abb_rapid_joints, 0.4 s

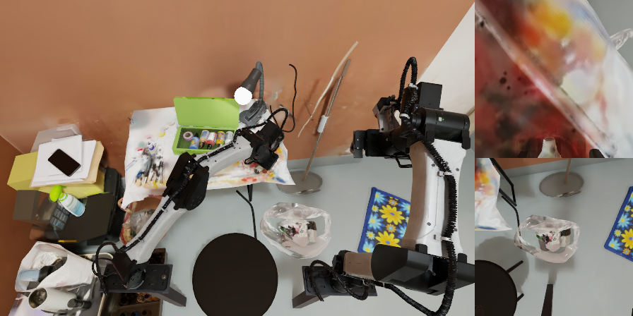R joints -14 76 98 -83 -6 -10, 274 -361 312, 47 -1 -88, -4 -100 -1, 94. L joints -45 150 132 -47 -2 -5, 429 -115 25, 33 -28 -90, -64 -77 0, 37. Camera -136 -17 855, 57 2 -82, 2 -100 -2
T_ROB_R: MoveAbsJ [-13.7,76.5,97.7,-83.3,-5.8,-10.2], vmax, fine, tool0;
T_ROB_R: g_MoveTo 94.0;
T_ROB_L: MoveAbsJ [-45.4,149.7,132.5,-47.0,-2.3,-4.8], vmax, fine, tool0;
T_ROB_L: g_MoveTo 37.2;

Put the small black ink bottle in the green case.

T_ROB_L: MoveAbsJ [-44.9,150.0,129.5,-44.6,-1.9,-4.4], vmax, fine, tool0;
T_ROB_L: g_MoveTo 29.2;
